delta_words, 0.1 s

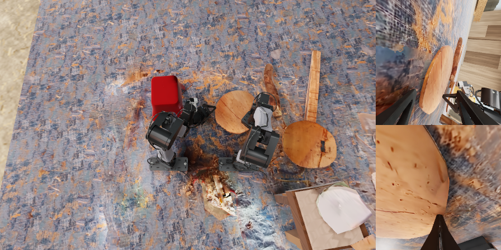R 254 1090 313, -1 100 -1, 75 0 -66, 0. L 52 1075 398, 77 44 45, 37 -90 24, 70. Camera 1122, -7 96 29, 100 7 0

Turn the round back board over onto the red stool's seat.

R right 3 down 9 away 1 tipaway 0 L right 6 away 3 tipaway 1 close 1
